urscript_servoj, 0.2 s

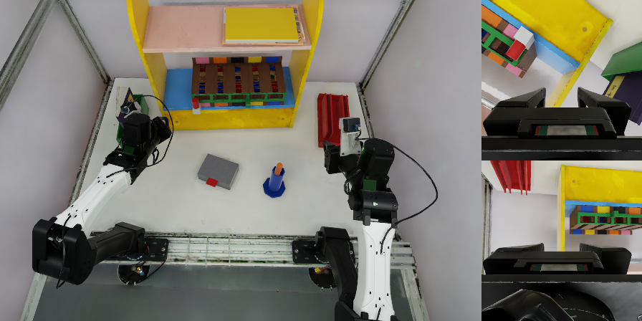R joints -4 36 56 -46 -13 -6, 232 -286 309, 89 15 -42, -17 99 0, 47. L joints -14 64 43 -8 -8 -42, 355 231 220, 89 -8 -45, -20 82 -54, 41. Camera -198 -24 969, 49 -1 -87, 1 -100 1
servoj([-0.0710, 0.6311, 0.9746, -0.7963, -0.2243, -0.1127]) # right
rq_move(125) # right
servoj([-0.2522, 1.1094, 0.7592, -0.1422, -0.1439, -0.7353]) # left
rq_move(142) # left

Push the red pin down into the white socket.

rq_move(123) # right
servoj([-0.1257, 0.9484, 0.6414, -0.0519, 0.0161, -0.9157]) # left
rq_move(138) # left
